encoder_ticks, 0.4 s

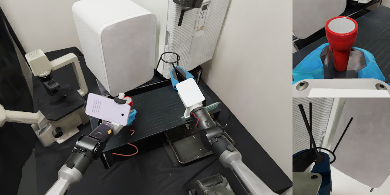R joints -2 48 -28 -3 -16 -59, 382 -304 369, 100 -7 5, 8 94 -33, 5. L joints -41 88 -71 1 16 135, 392 -95 211, 66 -63 -41, -69 -73 0, 26. Camera -121 37 839, 63 -27 -73, -39 -92 0
2020,2589,1725,2014,1861,1377,5,1578,3049,1235,2059,2232,3579,26

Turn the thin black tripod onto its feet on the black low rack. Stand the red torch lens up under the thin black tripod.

2020,2589,1725,2014,1861,1377,0,1574,3051,1266,2076,2209,3557,0
